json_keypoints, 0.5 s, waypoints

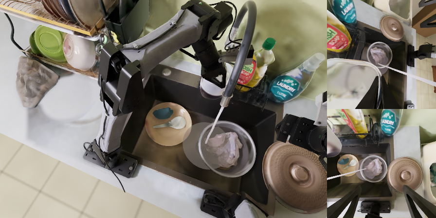R 233 -278 453, 46 0 -89, -1 -100 -1, 92. L 334 -56 427, -14 -64 -76, -93 -17 32, 7. Camera -38 4 907, 41 16 -90, 37 -93 1
{"right": {"points": [177.8, -278.0, 559.7, 233.3, -222.0, 453.4, 232.2, -333.6, 452.6]}, "left": {"points": [351.0, 21.0, 517.4, 321.4, -57.9, 430.9, 346.2, -53.3, 422.4]}}

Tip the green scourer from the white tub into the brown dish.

{"right": {"points": [177.9, -278.0, 559.8, 233.5, -221.9, 453.5, 232.4, -333.6, 452.7]}, "left": {"points": [355.1, 19.1, 518.8, 332.4, -60.7, 431.5, 351.3, -57.3, 425.8]}}
